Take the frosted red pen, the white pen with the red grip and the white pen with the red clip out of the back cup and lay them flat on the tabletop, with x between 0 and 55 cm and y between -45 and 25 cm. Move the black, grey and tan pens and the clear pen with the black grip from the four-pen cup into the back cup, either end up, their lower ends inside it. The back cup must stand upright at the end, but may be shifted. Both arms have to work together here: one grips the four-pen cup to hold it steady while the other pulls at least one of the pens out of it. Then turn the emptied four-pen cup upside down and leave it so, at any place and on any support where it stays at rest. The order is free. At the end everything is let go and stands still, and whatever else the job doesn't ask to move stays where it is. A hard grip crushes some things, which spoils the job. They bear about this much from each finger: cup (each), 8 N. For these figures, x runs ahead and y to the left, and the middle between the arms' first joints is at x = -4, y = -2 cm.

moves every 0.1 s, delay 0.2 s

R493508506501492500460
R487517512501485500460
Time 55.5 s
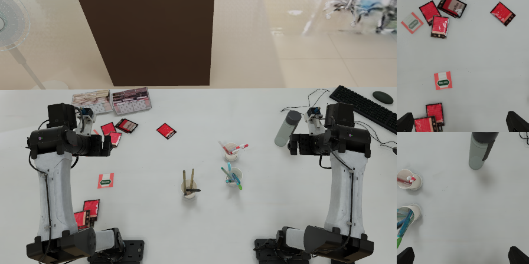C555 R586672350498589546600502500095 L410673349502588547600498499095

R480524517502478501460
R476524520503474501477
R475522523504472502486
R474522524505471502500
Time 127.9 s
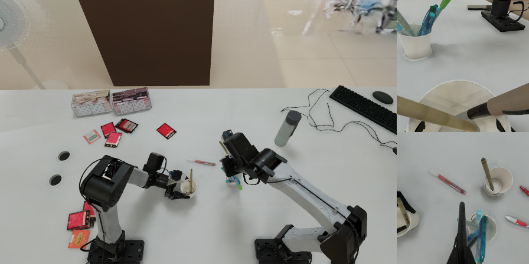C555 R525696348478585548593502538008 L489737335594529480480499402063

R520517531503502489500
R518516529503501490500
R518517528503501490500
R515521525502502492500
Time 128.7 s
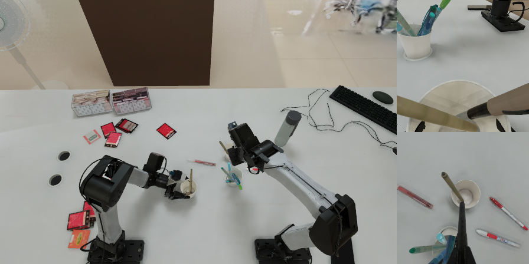C555 R534702363493584554594487532008 L489737335594529480480499402063

R500546521
R499537519
R500530516
R501528512
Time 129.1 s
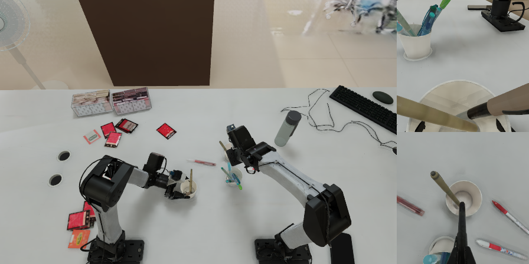C555 R535713368495584554594485532008 L489737335594529480480499402063

R502527508498499499500
R503526506497499498500
R503525504497499498500
R504525503497500498500
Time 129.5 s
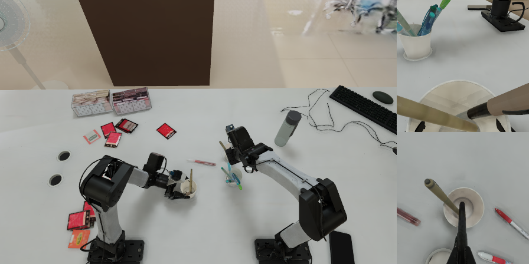C555 R535717371494583555594486532008 L489737335594529480480499402063

R505525502497500498500
R505526502496500498500
R506524500496500498500
R505521500496499498500
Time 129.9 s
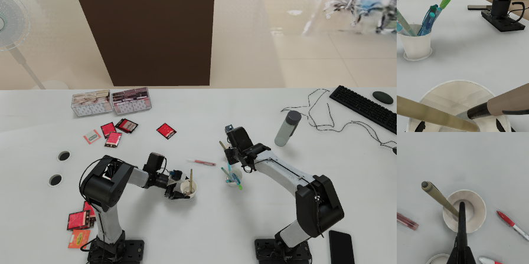C555 R534720373494583556594485532008 L489737335594529480480499402063

R505519498496499498500
R504518498496499498500
R505518498496499498500
R505518498496499498500
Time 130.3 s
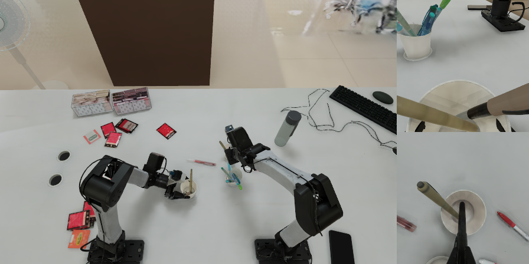C555 R535721373494583555594485532008 L489737335594529480480499402063

R504516497497499498500
R502510498
R500503500
hold
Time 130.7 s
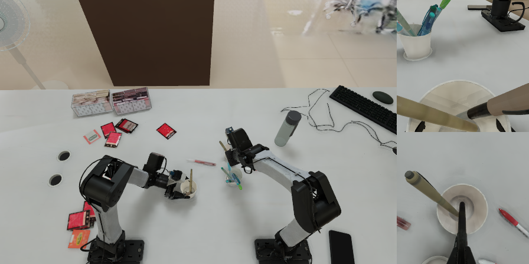C555 R536725372496585553593485533008 L489737335594529480480499402063

hold
hold
hold
R500501499500501500525
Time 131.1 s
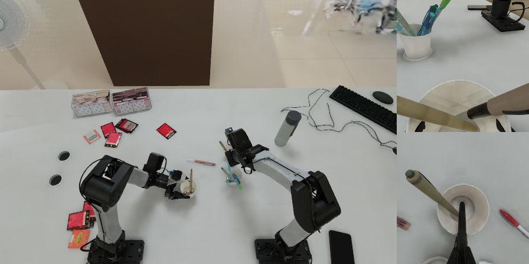C555 R536725373495585553593485533008 L489737335594529480480499402063

R500501499500501500525
R500501499500501500515
R500500499
R501486490
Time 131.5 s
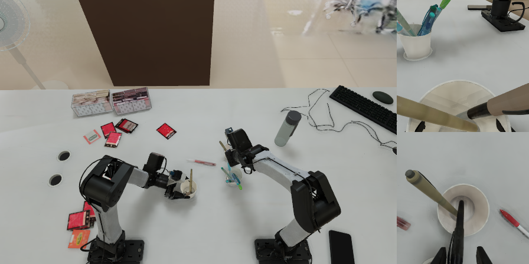C555 R536725373495585553593485533031 L489737335594529480480499402063

R501472481
R491455471502494499500
R479440466506488498500
R470443467508485497500
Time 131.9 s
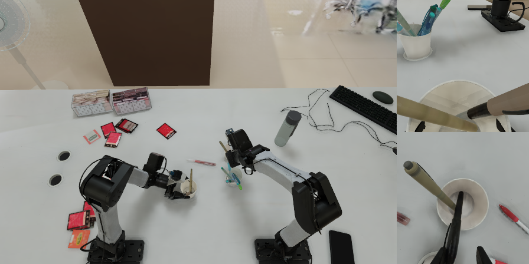C555 R536724370496586551593484534031 L489737335594529480480499402063

R470452470508484495500
R475464471507485494500
R487475480505490495500
R485480480506491496500
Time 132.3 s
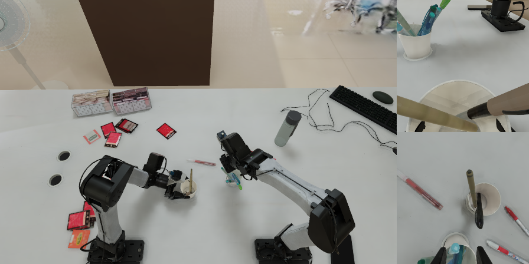C555 R526710360488582556586480547031 L489737335594529480480499402063

R479483478508490496500
R471485472509487496500
R479488478507490497500
R482491480507492498500
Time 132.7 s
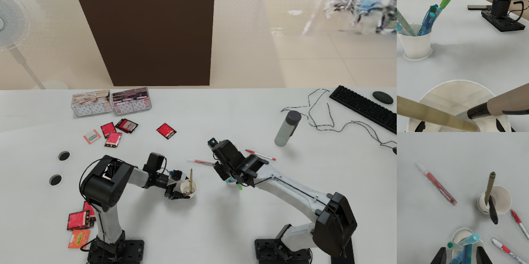C555 R519708352485581557578475557031 L489737335594529480480499402063

R479493479508491498500
R473495473509489497500
R478493479508491499500
R479493482508492499500
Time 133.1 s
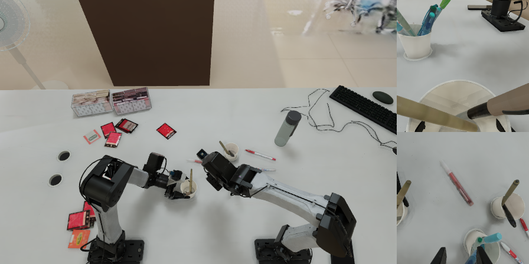C555 R511709344481579558569469565031 L489737335594529480480499402063

R477495481508491499500
R471497476508489498500
R476499480506491498500
R477501482507492497500
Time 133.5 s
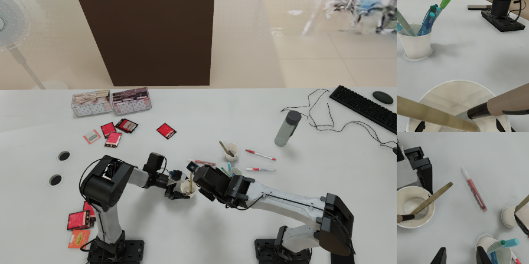C555 R503709336475576560561464571031 L489737335594529480480499402063

R475500481508491497500
R469500475508488497500
R475498480507491498500
R475497484507492499500
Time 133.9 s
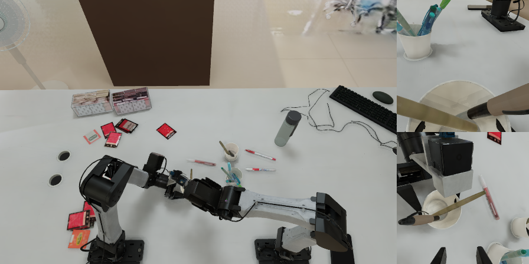C555 R495711328471575560551459576031 L489737335594529480480499402063

R473496485508492499500
R476494488506493500500
R482498500505495502500
R488500512504499503500
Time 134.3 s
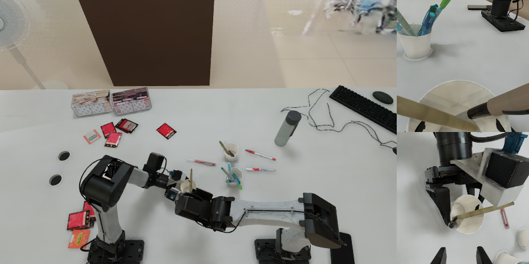C555 R488715320468574559540454579031 L489737335594529480480499402063

R491502514504500503500
R495509514
R497510511
R496507510
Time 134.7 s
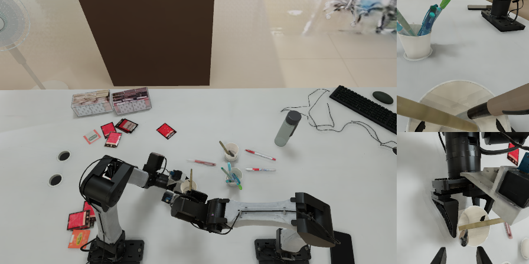C555 R484717321465572560539452579031 L489737335594529480480499402063

R495505509
R495504508
R496505507
R497506506
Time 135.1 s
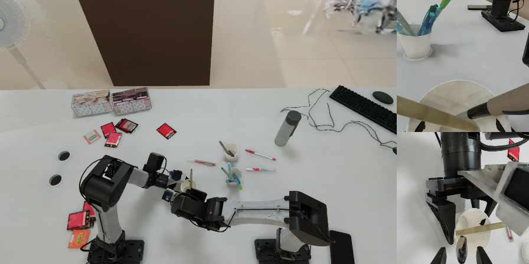C555 R484720324466571562539451578031 L489737335594529480480499402063

R497506505
R497504504
R497501502
R498499501
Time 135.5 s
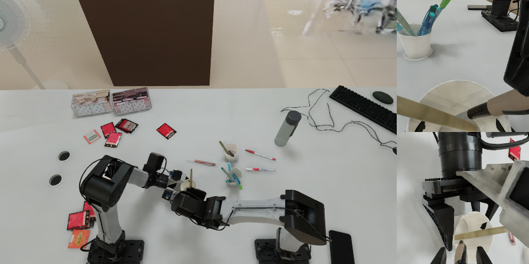C555 R483722326466571562539451578031 L489737335594529480480499402063

hold
hold
hold
R500499501500499500474
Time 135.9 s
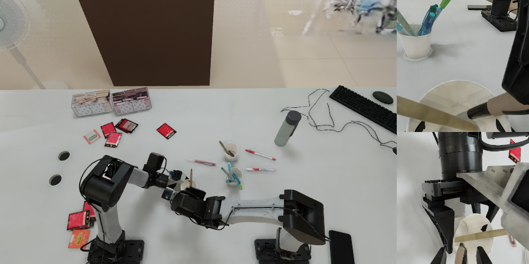C555 R483722326465571562539451578031 L489737335594529480480499402063

R500499501500499501474
R500499500500500501489
hold
hold
